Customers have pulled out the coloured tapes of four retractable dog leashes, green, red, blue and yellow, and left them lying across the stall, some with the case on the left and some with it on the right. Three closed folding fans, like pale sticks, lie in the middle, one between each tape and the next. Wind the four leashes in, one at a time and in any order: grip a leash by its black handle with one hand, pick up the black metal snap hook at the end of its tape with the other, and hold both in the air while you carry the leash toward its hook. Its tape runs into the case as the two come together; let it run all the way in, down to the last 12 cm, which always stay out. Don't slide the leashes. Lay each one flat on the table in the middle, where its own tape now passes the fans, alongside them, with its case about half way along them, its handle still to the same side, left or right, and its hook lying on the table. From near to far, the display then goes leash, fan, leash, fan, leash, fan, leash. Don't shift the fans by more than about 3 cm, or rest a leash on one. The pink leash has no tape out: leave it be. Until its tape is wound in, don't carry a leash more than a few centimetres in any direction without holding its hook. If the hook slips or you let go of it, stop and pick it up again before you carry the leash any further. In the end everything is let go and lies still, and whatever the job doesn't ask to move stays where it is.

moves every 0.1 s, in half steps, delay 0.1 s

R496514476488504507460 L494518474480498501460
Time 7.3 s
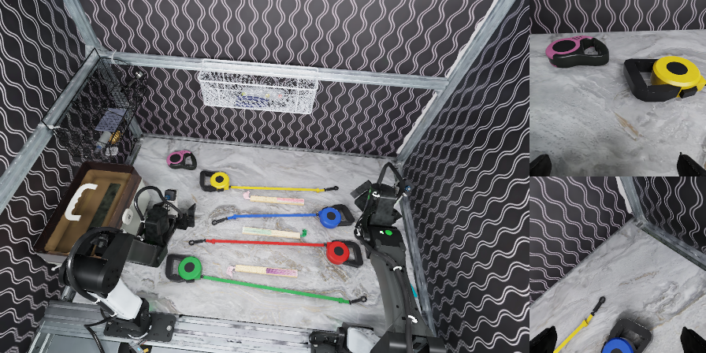C555 R594687365537551578571538441095 L435731377514540591599498486095

R495528454477506512460 L490536447458496505460
R487540411462514525460 L485526403436492507462
R481538375454520533475 L481510371422488508482
R475538347451524540485 L481500353414484506491
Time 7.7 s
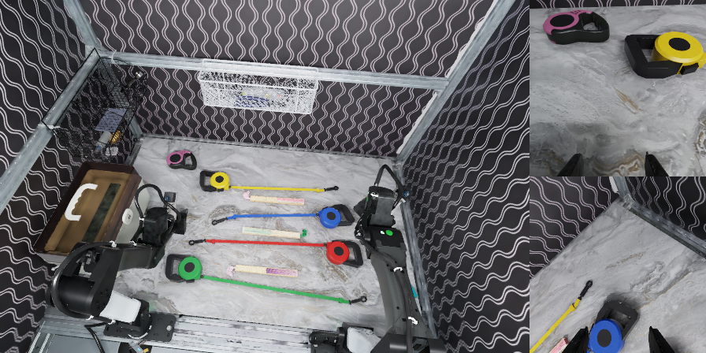C555 R593693357536564568566534433040 L434731370512554583599498487043

R470550332445526544500 L478508339406482507500
R469574326441526546500 L477526323396480510500
R469588326437528549500 L474528313392480510500
R469600326437528549500 L475520315396482510500
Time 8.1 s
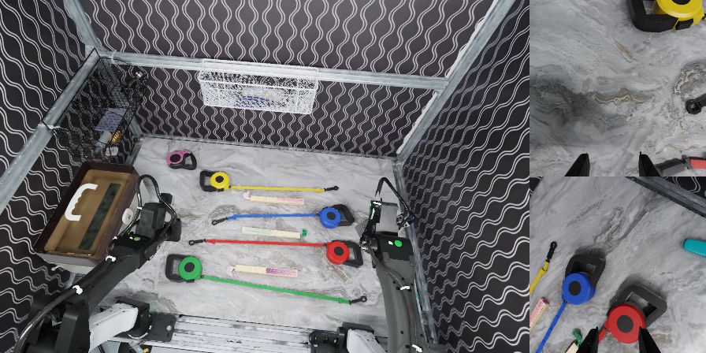C555 R590699336527584547551529419032 L434726353508579561600495493039

R465612326435526549500 L473510319400482509500
R466618338441524546500 L480506335410484507500
R469614352447520542500 L487506351418486504500
R476600391460516531500 L492518386436488503500
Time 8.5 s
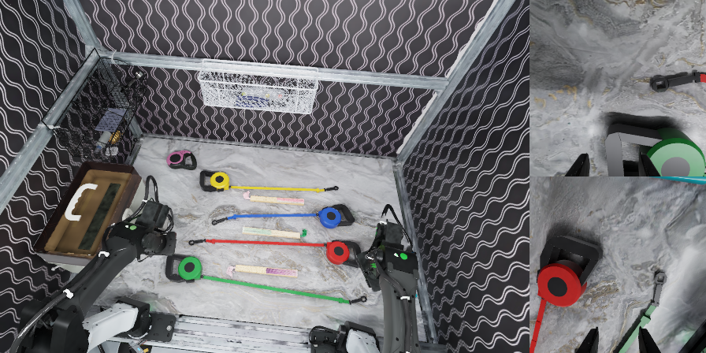C555 R587717311511598516533512406032 L431727332503597523600497503039

R485584425472508522500 L494524418454490503500
R489556461485502513500 L496522450472494502500
R492536478492498507500 L498520466484496501500
R495516492 L496516470488498503500
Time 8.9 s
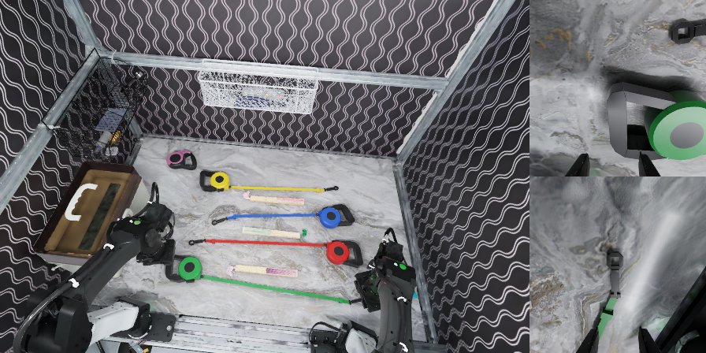C555 R585730299501600501524501403032 L431730323501600504600498507039

R498508494 L496510476490498503500
R497504492 L499504482492498501500
R495502490496496502500 L499504484492498501500
R495504488494496502500 L499504484492498501500
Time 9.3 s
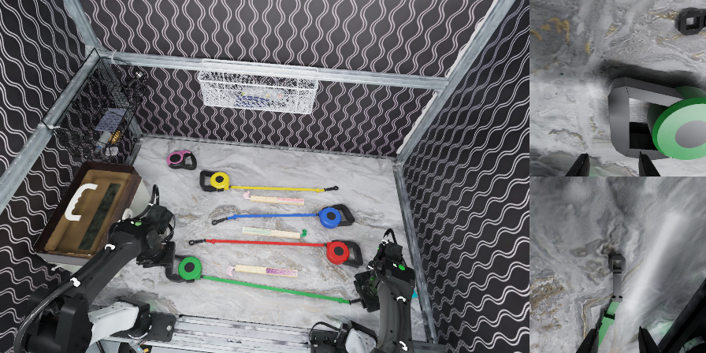C555 R585731300501600502524502403032 L431731322501600503600499507039

R495504488494496502500 L497504484492498503500
R495504488494498502500 L497502484494500502500
R497502490 L497502484494500502500
R497502492 L497502486
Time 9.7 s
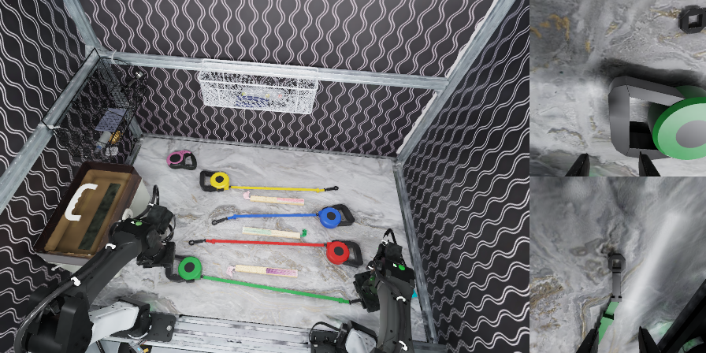C555 R585731300500600501525501403032 L431732321501600501600499508039

R498500494 L499500492
R498500494 L500498496
hold
hold
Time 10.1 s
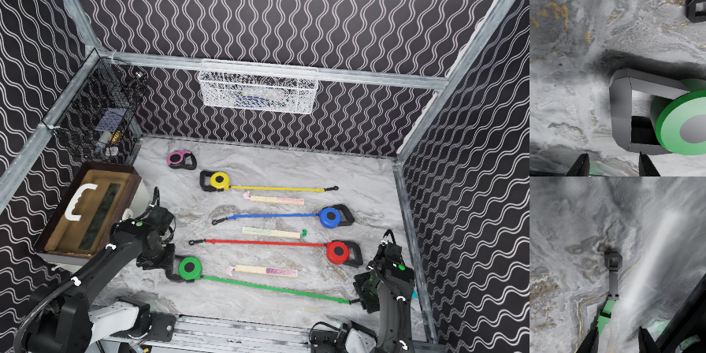C555 R585731299500600500526500403032 L430732320500600499600500508039

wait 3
R509512513504502498500 L507510514504498498500
R518526527506504498500 L514522525506498498500
R520544529506504498500 L514538527506498498500
R520554531508502495500 L514552525
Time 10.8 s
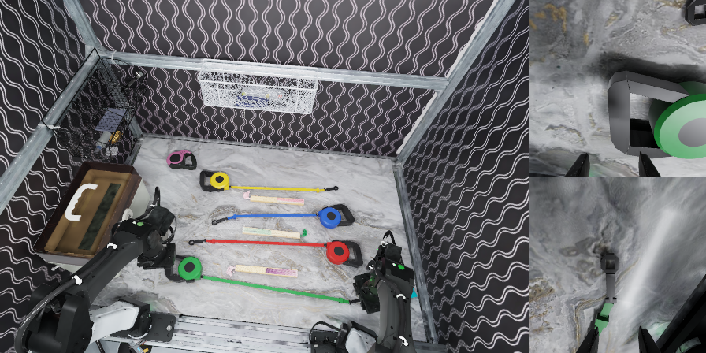C555 R585734299499600498524498403032 L431733321500600499600500508039

R514554525510500495500 L509554517
R512552521510500495500 L507552516506500498500
R509542519510500495500 L505542516506500498500
R509534519508500495500 L505534516506500498500
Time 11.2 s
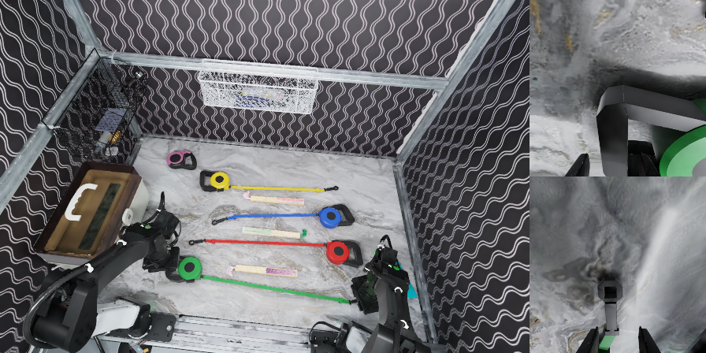C555 R586743299499600498523498403032 L432742320500600498600500508039

R509528517508500495493 L503528514
R507526516506500498493 L503526510
R505520512506500498486 L503520508502500500493
R505514508504500498486 L502514506502500500493
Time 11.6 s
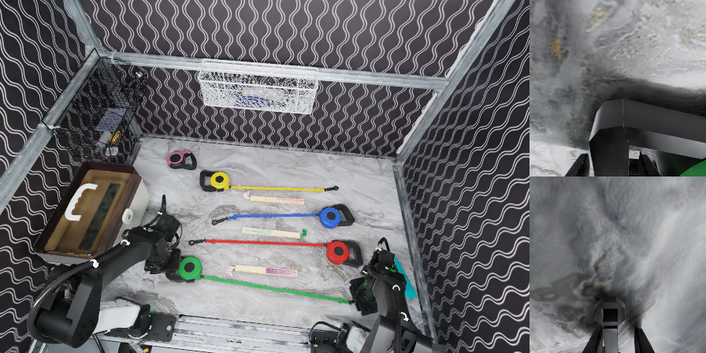C555 R586747300499600499523499403023 L432746321500600499600500508037

R504514504502500498488 L503510508502500500486
R504514504502500498491 L500506506502500500486
R502514506502498498493 L500506506502500500486
R503512508504498498494 L500506506502500500488
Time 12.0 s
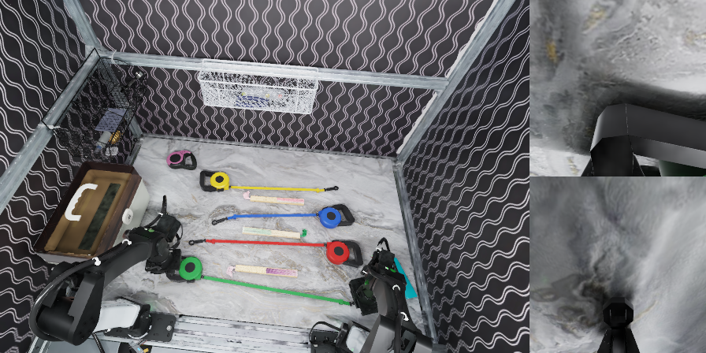C555 R586747299499600498523498403009 L432746321500600499600500508020

R503512508504498498495 L500506504500500500488
R503514508504500498495 L500506506502500500493
R503514508 L500504504500500500493
R505514508 L500504502500500500493
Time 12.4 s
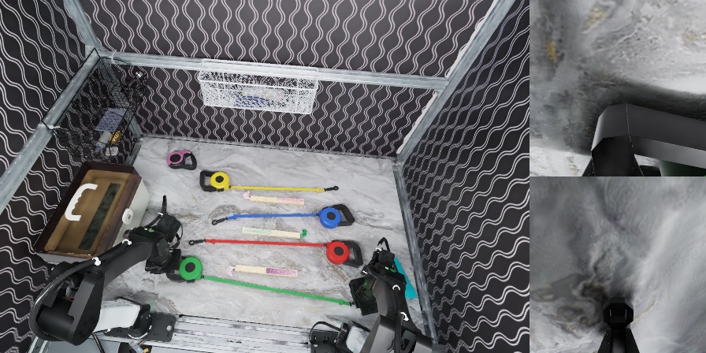C555 R586747299499600498523498403009 L432746321500600499600500508020

R500486498500500500490 L498480498498500500481
R495460490496500500492 L498456494
R498440496498500500492 L500434498
R502424506504500498492 L502414506504498500490
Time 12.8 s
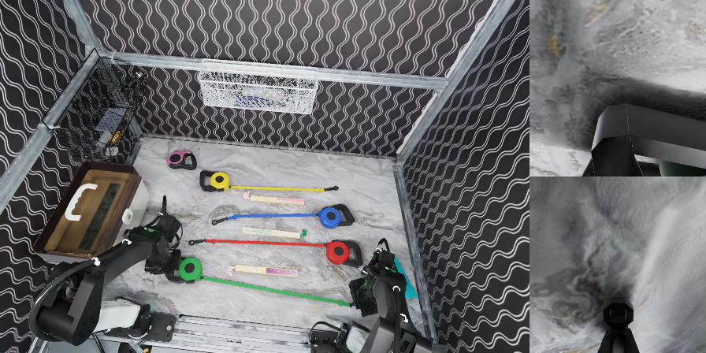C555 R586745298498600497523497403009 L432745320500600497600500508020

R501436512506504498492 L515422509508496497490
R493454511504504498492 L524440502506492498490
R476476506500508500492 L549466486502492500490
R464488507500510500492 L569478481500490500490
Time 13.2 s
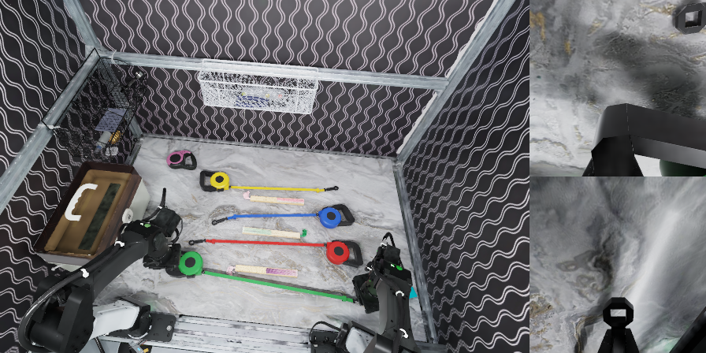C555 R585737300499600499522499403009 L435736321501600500600499509020

R459492513502512500492 L587482480502488498490
R457492515504514498492 L593482483502484498490
R453494513504516500492 L597484485504482498490
R453494513504518500492 L601484487504482496490
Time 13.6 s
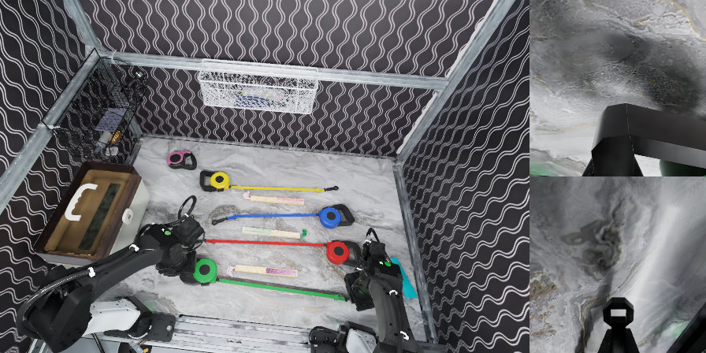C555 R579736301499600498522499402009 L448736316500600498600500507020

R453494511504518500492 L603484486506482496490
R453496509504518500492 L605484488506482494490
R453494513504518500492 L607482486506484494490
R453494517504518500492 L607484486506484494490
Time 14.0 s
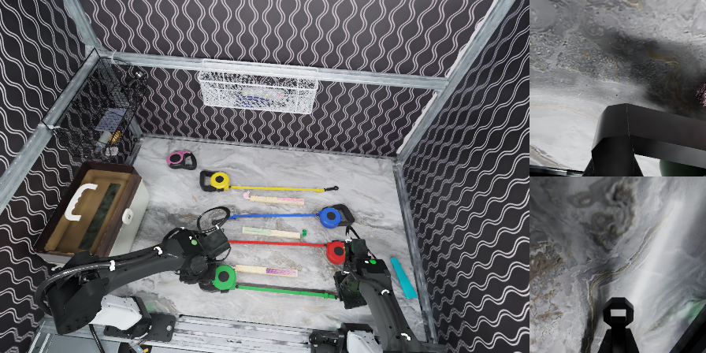C555 R571736302500600499519499402009 L463736311499600498600502509020

R451494520504518500492 L607484484506486494490
R450492524506518500492 L607484484506486494490
R448488530510516499492 L607484488504488494490
R448488532512514501492 L610484492504490494490
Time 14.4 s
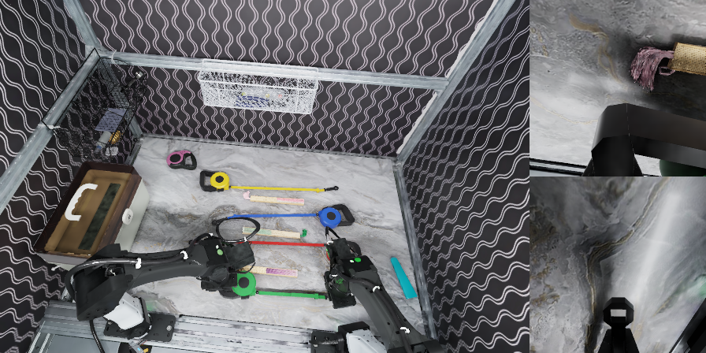C555 R563737301500600497516497401009 L479736306499600498599501511020

R456502529510512501492 L598496497506492494490
R462516525510510501492 L584508500505494492490
R474532522508508501492 L550528500504496496490
R483544517508504501492 L531542506
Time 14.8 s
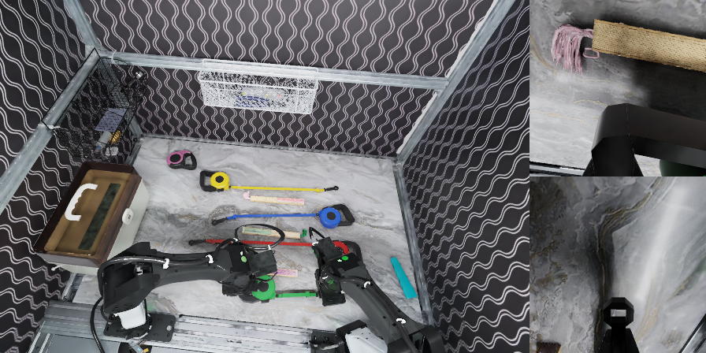C555 R557738303500600499514499401009 L493738304500600499599500513020

R493546513506504500492 L519542507
R493540513506502500492 L513540507504498496490
R493526515506502500492 L510526505
R495518510 L508516505502500498490
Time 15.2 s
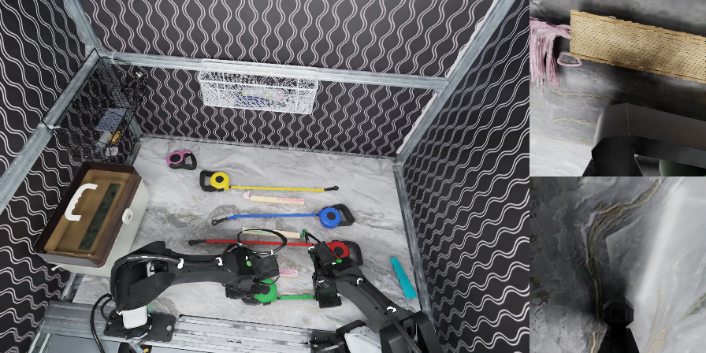C555 R557745303500600498512498401009 L494746304499600498599501514020

R495508510 L508506505
R495504510 L504506504
R495500510 L504506504
R495500510 L504506504
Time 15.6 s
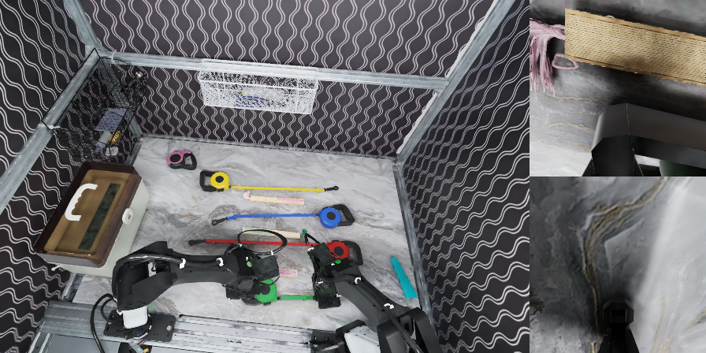C555 R557747303501600498512498401009 L494746304499600498599501514020

R495500510 L504506504
R495500510 L504506504
R495500508 L504506504
R495500508 L504506504
R496498506502500500516 L504500504502500498515
R496496504502500502516 L506492502502500498515
R497492508504500502514 L508488503502500496514
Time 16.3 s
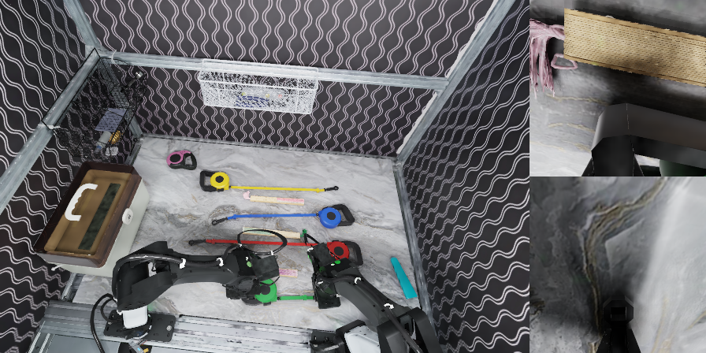C555 R557747303501600498512498401017 L495747304500600499599500514027

R497490508 L504482502
R502460496498500500500 L492456499500500502500
R507428481494500496500 L481428493498500506500
R505394490496494498500 L482394497498506506500
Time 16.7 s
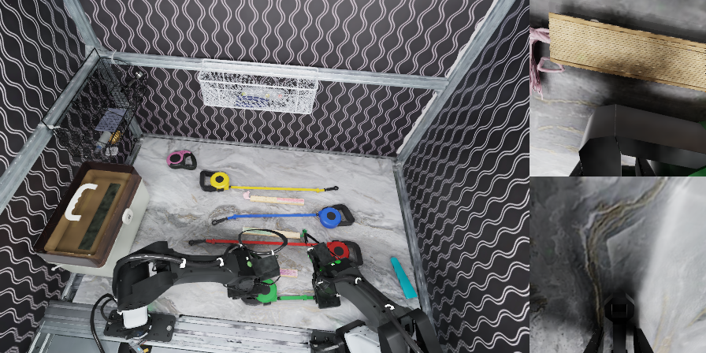C555 R557745303501600499512499401024 L495746304501600499599499514034

R506378494498488498500 L486368499500510502500
R521408511496462498514 L469386518502536498500
R538440525496440496514 L442420534500558500500
R568474549496408494508 L404456563500590506500
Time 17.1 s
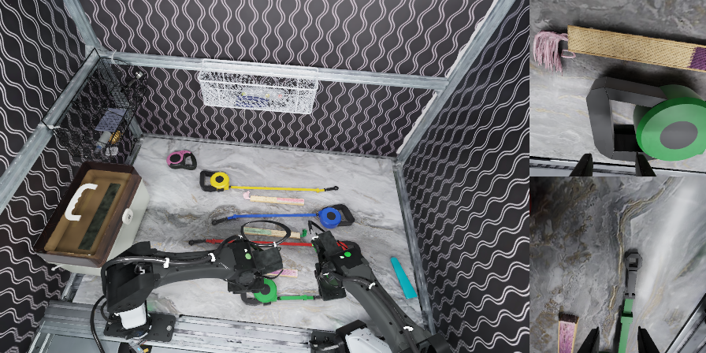C555 R557729307499600503519503402034 L496732306503600500600497506034

R581488570498380494500 L384474587503612508500
R591492588502364496500 L371482596503630508500
R591492598504354498500 L373478597502642504500
R596490607506348500500 L379476603502646502500
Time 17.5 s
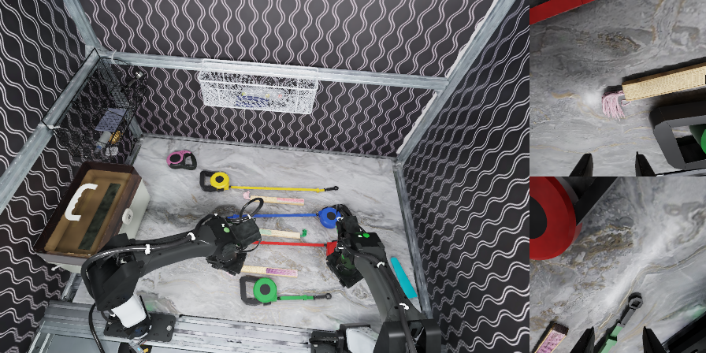C555 R570728315500600498559498419038 L480731321501600499593499464034

R600490613508346499500 L379478607502650502500
R598494611508354499500 L381482607504644502500
R596498609510364499500 L383486607504638502500
R572512585508394497500 L408502581502610502500
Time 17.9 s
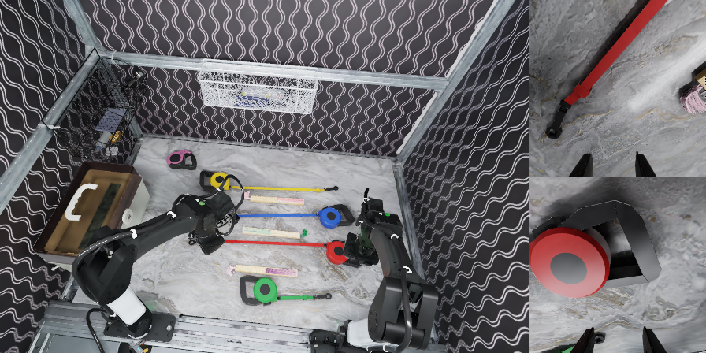C555 R585728330499600497595500468038 L463730338501600499561499421034

R549522561508424497500 L432516559502584502500
R522524528504454500500 L466520529500556500500
R509522513502476500500 L488514507500534500500
R507514510502488500500 L496506496498520500500
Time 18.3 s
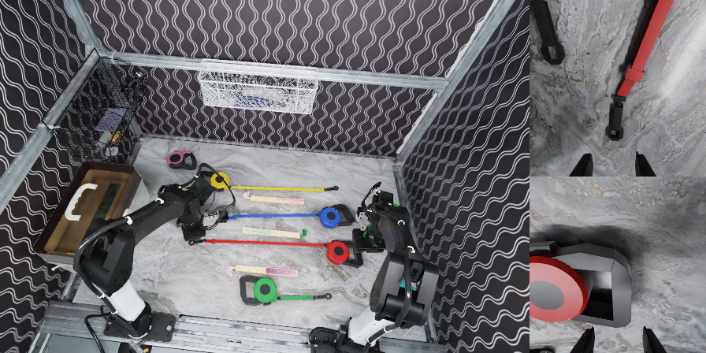C555 R592731338499600498600501503038 L452733347499600500530500405034

R504510506502494500500 L498500494498512500500
R504508504 L498496496498508500500
R504506504 L498496494
R504506502 L496494494
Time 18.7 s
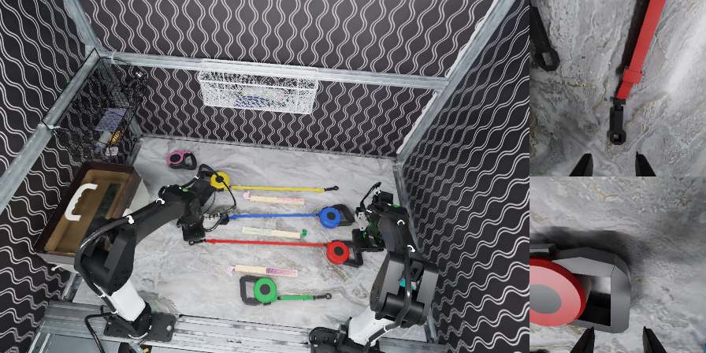C555 R592732338499600499600501506038 L452734347499600500525500403034

R504504504 L496494494
R502504502 L496494494
R502504502 L498494494
L500494494
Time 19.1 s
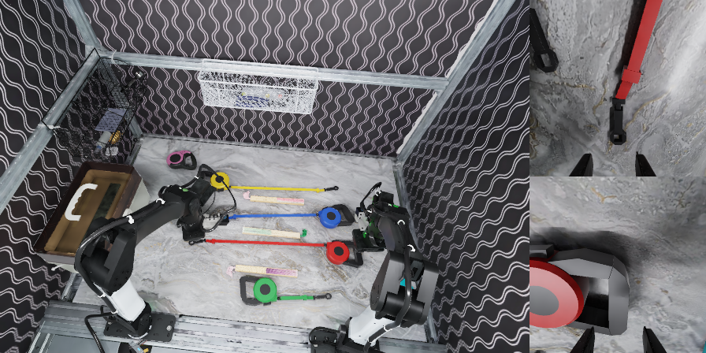C555 R592733339499600499600501507038 L452734347499600500524500403034

L500496496
L500496498
L500496500
L502496500
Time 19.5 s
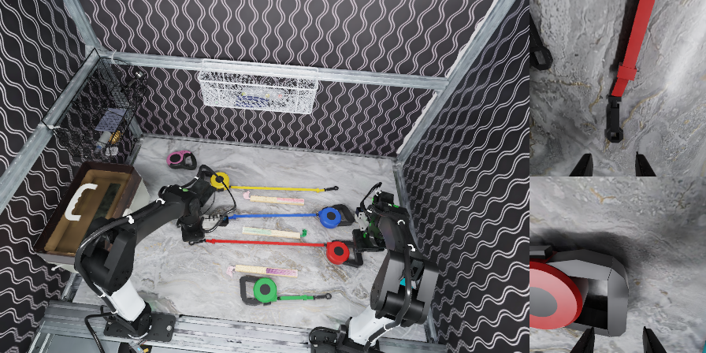C555 R592733339499600499600501507038 L452734346498600499523499403034

L502496502
L502496502
L502496502
L502496502
L502496502
L502496502
L502496502
L502496502
L502496502
L502496502
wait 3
R500518504502504500500 L500520506504500498500
R503538510504506500500 L499542510506502498500
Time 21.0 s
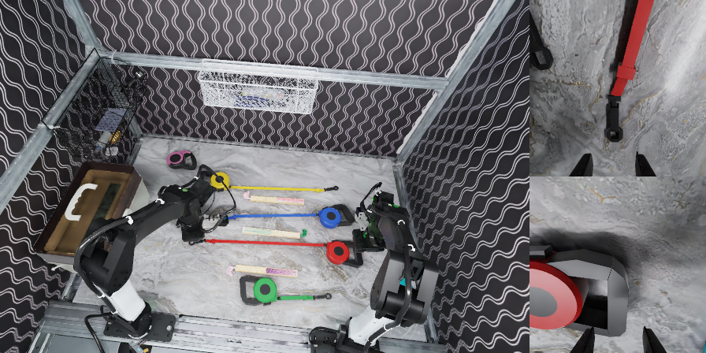C555 R592733339499600499600501507038 L452734346499600499523499403034

R501554508504506500500 L499562508506500498500
R500558506 L494574502
R503548508 L496570502
R503538510504504498500 L496568504498500500500
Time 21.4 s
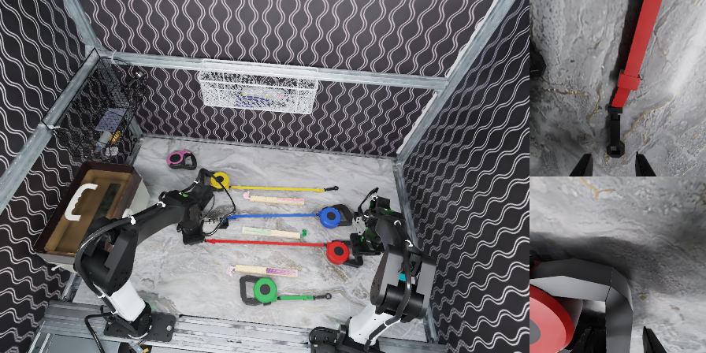C555 R592741338499600498600501506038 L452740347500600502523502403034

R503532510 L496564500496500502493
R500530506 L494560498496500502493
R498524502502502500493 L491556491494502502486
R498516500500502500493 L489550489494502502486
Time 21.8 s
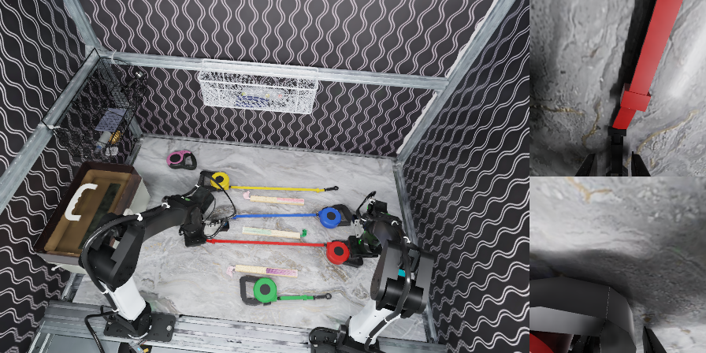C555 R592746338499600498600501506037 L452746347501600502523502403025

R498508502502502500486 L489542491494500502486
R498504502502502500486 L491534491494500502490
R498504500500502500486 L491530491494500504492
R496504498500502502488 L491530491492500505493
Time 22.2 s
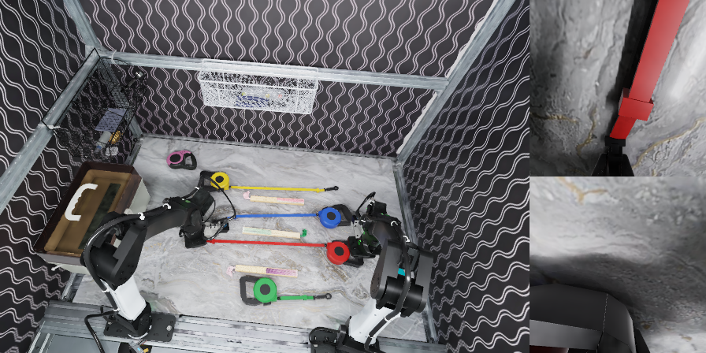C555 R593747338500600499600500506020 L452748347501600502523502403010

R496504498500502502488 L491530489492500505495
R496504498500502502493 L491530491494500504495
R496504498500502502493 L491530491494500504492
R496504498500502502493 L491530489492500505492
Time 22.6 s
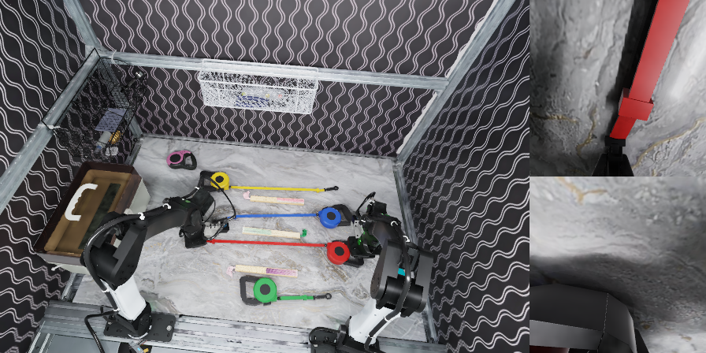C555 R593747338500600499600500506019 L452748347501600502523502403009

R496504498 L491528489492500505492
R498478498500502500482 L495492492496500502492
R500452498500500500490 L498456498500500500492
R500430500 L500436502
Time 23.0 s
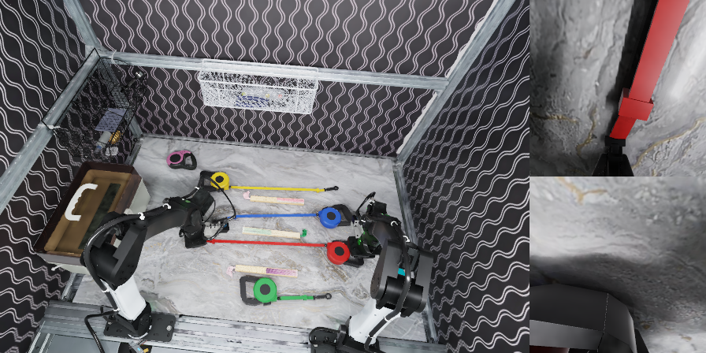C555 R593747338500600498600500506019 L452747347501600502523501403009

R500406506 L502418506
R493408515510502497490 L507430508506500498492
R483420515512502497490 L506452500502502500492
R454450503506502500490 L511480491498506502492
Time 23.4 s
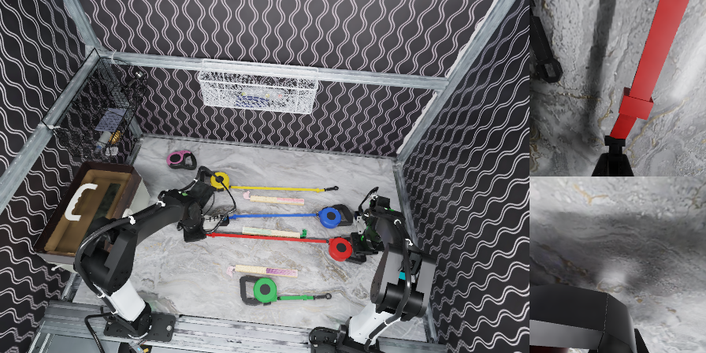C555 R593739339500600498600500504019 L453737349502600505523504403009

R428468499 L517494489496508502492
R410474501 L527496492496510502492
R406476497504500500490 L532498494496512502492
R406474499504500500490 L532500494496512502492
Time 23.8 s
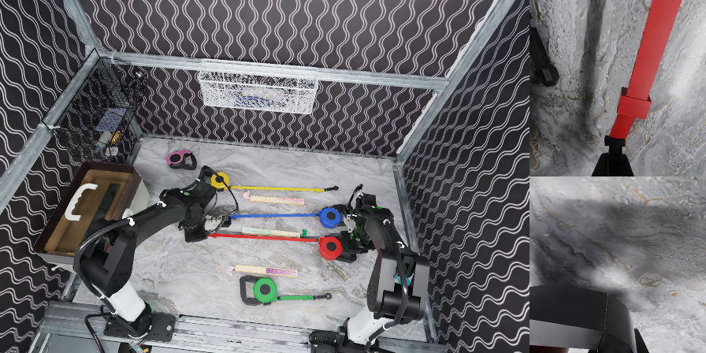C555 R582738338500600498600500506019 L455735348502600504520503402009

R406474501 L531506492496512504492
R406476505506502500490 L531508488494512504492
R406476507506502500490 L531506492496512504492
R406476507506502502490 L529506492496510504492
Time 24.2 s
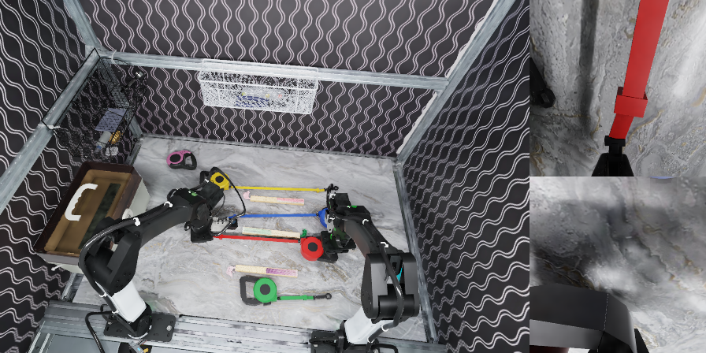C555 R566737338500600497600500510019 L460735347502600503513503401009

R404476509506502502490 L529506492496510504492
R405478511506502502490 L529506492496510504492
R401480513 L530506494496510504492
R401482513504502502490 L530506496496510504492
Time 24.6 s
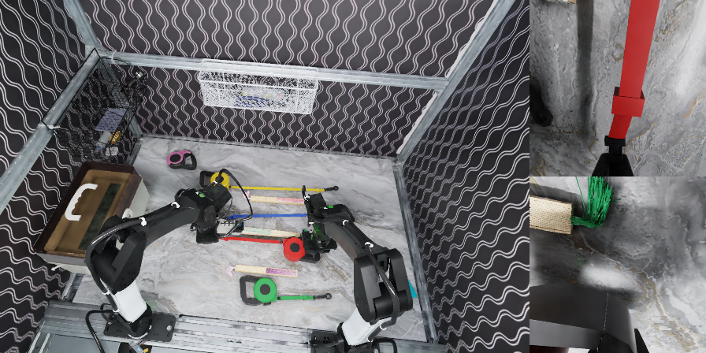C555 R551737337500600498599500512019 L465735346501600502508502400009

R401482515506502502490 L532506498496508502492
R413492520506502504490 L526520496498506502492
R425502521508502503490 L522534492
R451524518506502504490 L516550495
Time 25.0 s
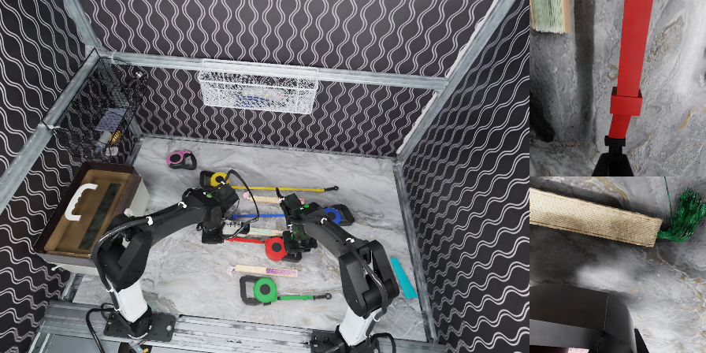C555 R537738338501600498599500514019 L470735345501600502503502400009

R469538514506502504490 L510564495
R481540513506500504490 L502568494
R488538507 L502564494496498504492
R488524507504498502490 L502548496
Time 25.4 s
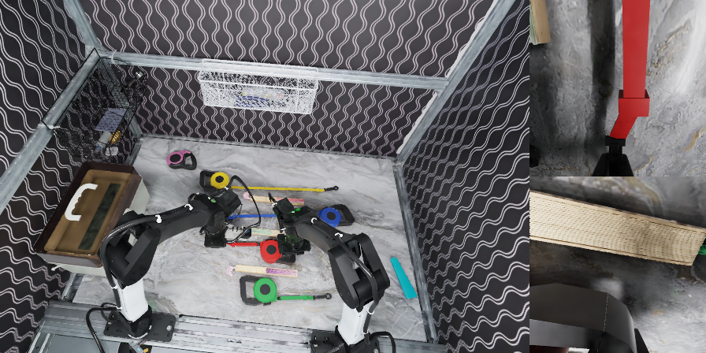C555 R534745338501600497599499512019 L470743345501600501503501400009

R489512509 L502538496
R490506507 L499528492
R490504505 L499522492
R490504505 L499518492
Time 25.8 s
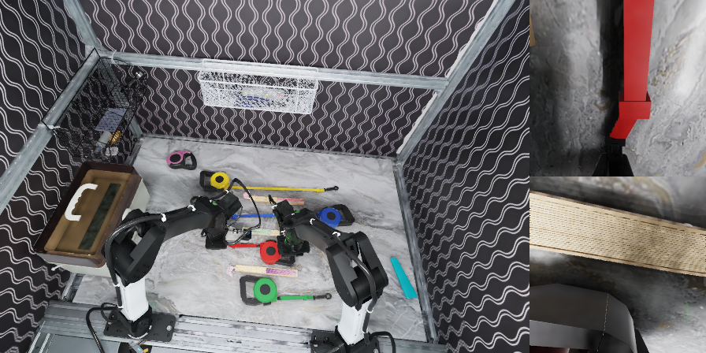C555 R534747338500600497599500512019 L471746345501600501503501400009

R492504505 L499518492
R490504505 L497518492
R492504505 L497516492
R490504505 L498510494
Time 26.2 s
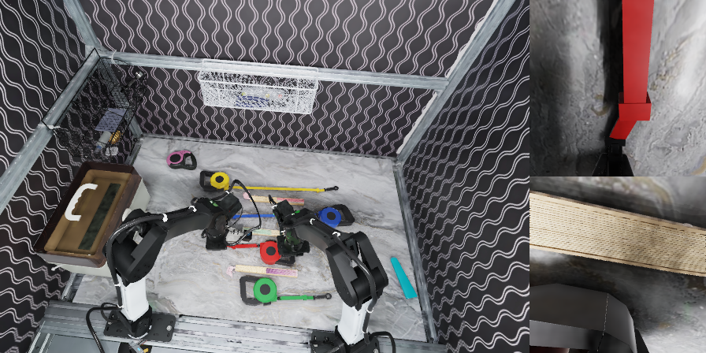C555 R534747338500600497599500512019 L471747344500600500503500400009

R490504505 L498504498
R492504505 L498504498
R494498504502500500516 L500498502500500500516
R496492506502500502516 L504492506502500498516
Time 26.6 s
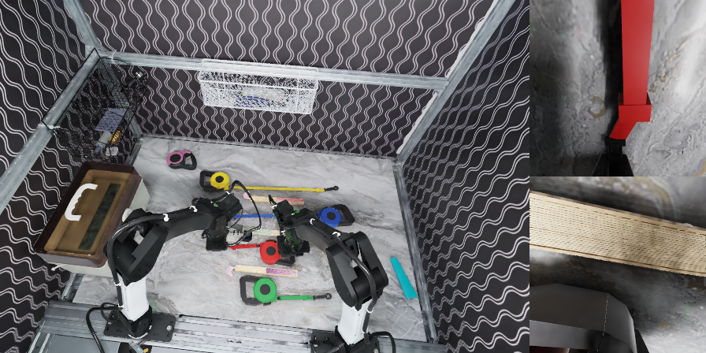C555 R534747338500600497599500512019 L471748344500600500503500400010

R495488508504500502514 L507488508504500498513
R495484510 L507484510
R500454502502498500500 L500454502502500500500
R505426492498498496500 L492426495498500502500
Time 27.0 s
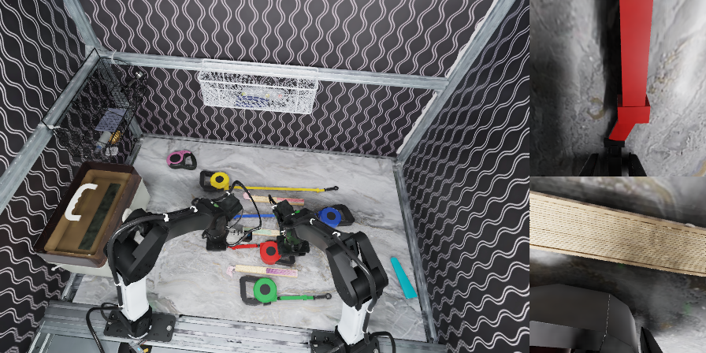C555 R533747338500600497599501511034 L471748344500600500503500400024

R506388498 L494390498
R504360506504494500500 L498364504504498498500
R526382526506488502500 L499382516506492496507
R553418538504482500500 L496416522504486498507
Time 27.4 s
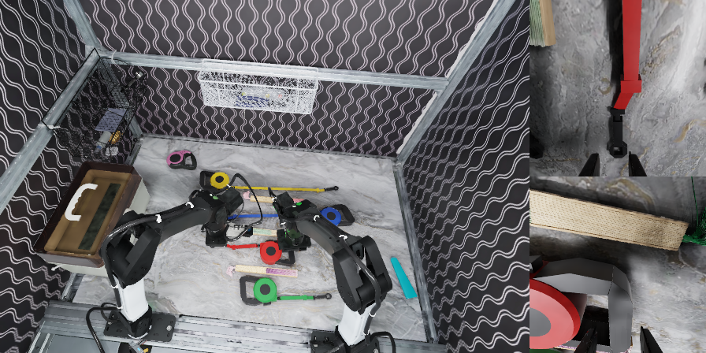C555 R533735339499600497599501512034 L472736345500600500504500400025

R599458559500476498500 L486454533498478500500
R628476579500470496500 L483472547498470502500
R641484594500466498500 L480484560496464502500
R641488598500462498500 L482490561496462502500
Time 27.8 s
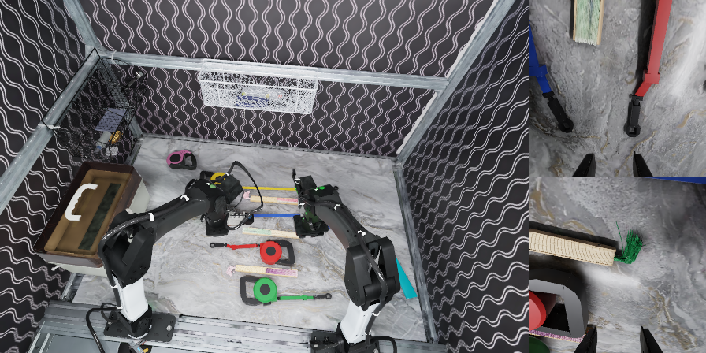C555 R548728350498600498599502515034 L472729351501600501513501401030

R639488596500458498500 L484488561498462502500
R637486594500458498500 L484486561500462500500
R631490591500460498500 L486488561500464500500
R625494587500464498500 L486492561500466500500
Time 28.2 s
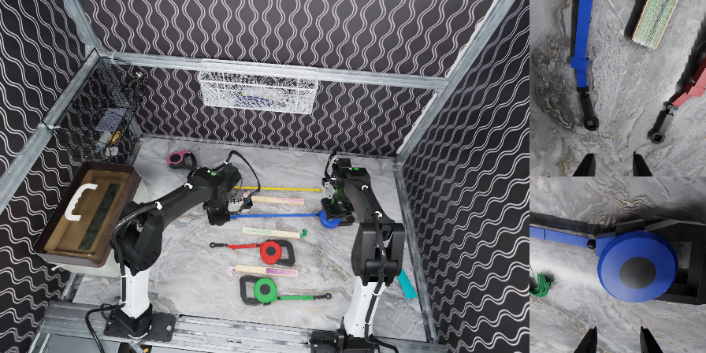C555 R572729368498600499597502525034 L471730361500600500531500405030

R593508563500472496500 L487508545500474500500
R563518544500478496500 L484524529498482502500
R529522508496482496500 L485522513498490502500
R506520496494486498500 L489518509498494502500
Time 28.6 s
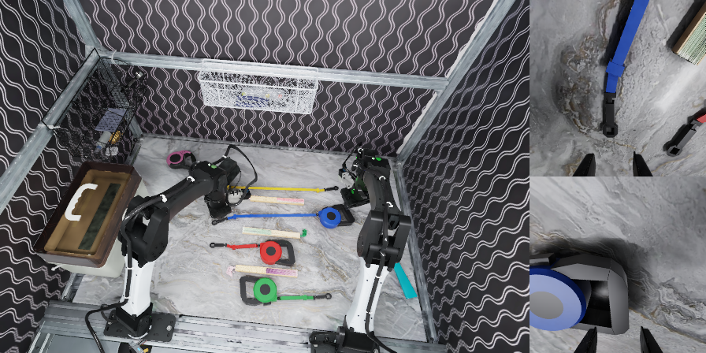C555 R589732379499600500595501533034 L470733366500600499542500409030

R502508496496490498500 L490510507
R500504496498492498500 L490504507
R502500498498494498500 L490502507
R502500498498494498500 L488500505
